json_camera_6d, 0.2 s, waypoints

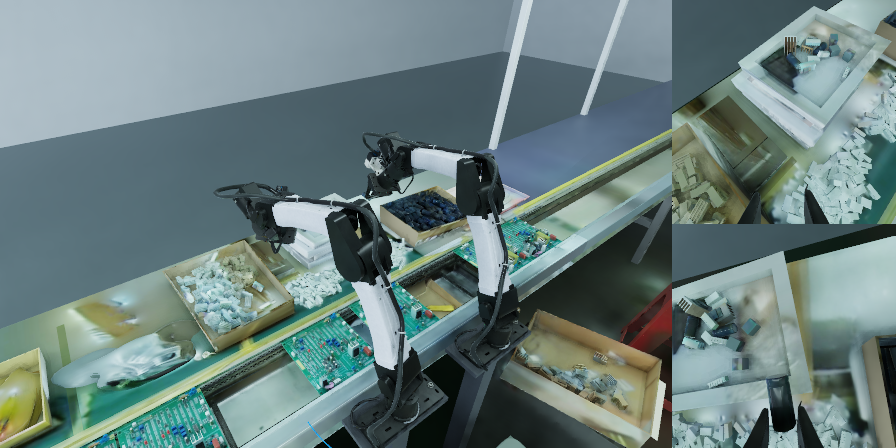R 112 -92 1287, -43 42 80, 85 -9 51, 17. L -144 26 1092, 11 13 98, 99 9 -13, 27. Camera 824, 0 -83 -56
{"right": {"position": [0.112, -0.092, 1.287], "rotation": [-0.286, -0.903, 0.320, 0.854, -0.089, 0.512], "gripper": 0.017}, "left": {"position": [-0.144, 0.026, 1.092], "rotation": [0.102, -0.987, 0.122, 0.988, 0.087, -0.126], "gripper": 0.027}}

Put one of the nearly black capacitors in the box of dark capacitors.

{"right": {"position": [0.192, -0.111, 1.313], "rotation": [-0.164, -0.915, 0.369, 0.930, -0.019, 0.366], "gripper": 0.012}, "left": {"position": [-0.144, 0.025, 1.092], "rotation": [0.103, -0.987, 0.120, 0.988, 0.088, -0.125], "gripper": 0.027}}
